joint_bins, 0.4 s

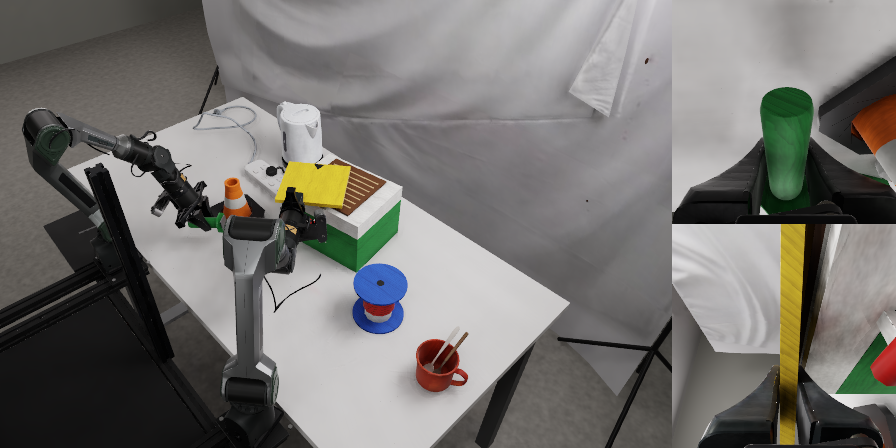R joints 25 114 -47 2 -60 89, 384 33 179, 76 65 -3, -2 -2 -100, 10. L joints -1 74 -24 -40 33 -100, 213 216 80, 30 -36 -88, 77 63 0, 28. Camera -230 -798 1037, 49 55 -68, 75 -67 0

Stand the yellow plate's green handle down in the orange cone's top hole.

128 123 127 128 135 128 0 128 128 128 128 128 128 41
